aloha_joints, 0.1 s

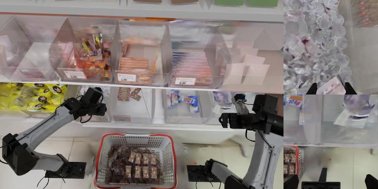R joints -20 64 90 -90 -9 -20, 200 -445 183, 45 0 -89, 2 -100 1, 95. L joints -35 82 71 -50 -5 -27, 301 211 62, 45 -19 -87, -15 -98 13, 40. Camera -104 -8 838, 55 -1 -83, 2 -100 2
[-0.605, 1.439, 1.239, -0.872, -0.095, -0.470, 0.42, -0.357, 1.118, 1.566, -1.578, -0.157, -0.343, 1.00]

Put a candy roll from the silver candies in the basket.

[-0.606, 1.441, 1.243, -0.879, -0.102, -0.467, 0.12, -0.357, 1.118, 1.566, -1.578, -0.157, -0.343, 1.00]
